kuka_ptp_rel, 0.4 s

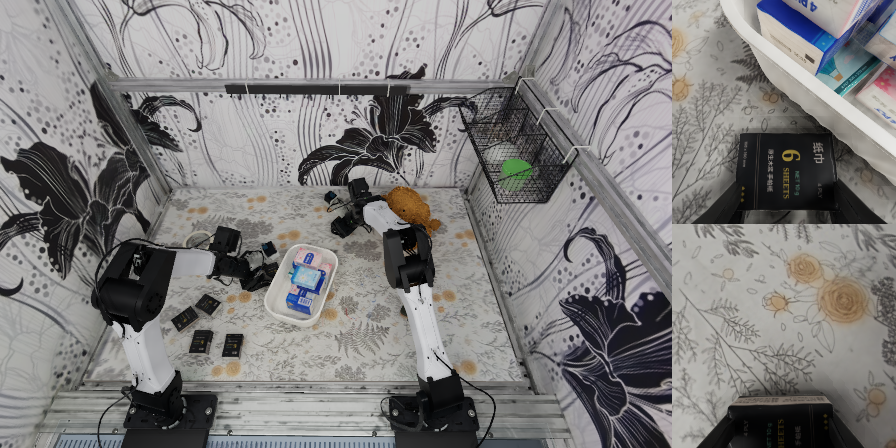R joints 16 148 122 -35 -18 -30, 565 -88 14, 36 43 -83, 77 -64 0, 57. L joints -13 111 55 -7 33 44, 371 133 14, 27 -59 -76, -91 -42 1, 56. Camera -142 -84 888, 63 1 -77, 1 -100 0

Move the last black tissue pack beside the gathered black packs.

R: PTP_REL {A1 -0.22, A2 -1.18, A3 6.90, A4 -8.50, A5 0.01, A6 -0.07}
R: GRIP(42.2)
L: PTP_REL {A1 2.65, A2 -5.88, A3 7.17, A4 -14.40, A5 1.31, A6 3.06}
L: GRIP(42.5)
